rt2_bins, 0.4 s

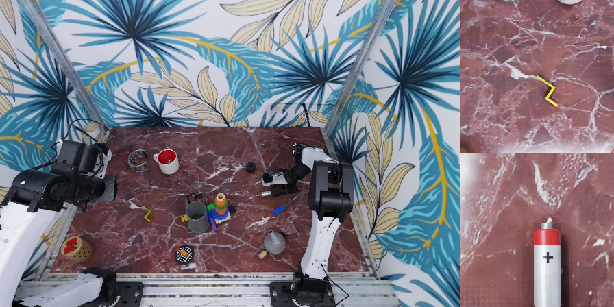R 364 -260 35, -9 50 -86, 98 18 0, 35. L 233 271 288, 50 0 -87, 0 -100 0, 23. Camera -109 -65 883, 62 -1 -78, 0 -100 1

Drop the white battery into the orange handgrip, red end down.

0 128 132 120 128 128 128 164 128 128 128 128 128 128 192
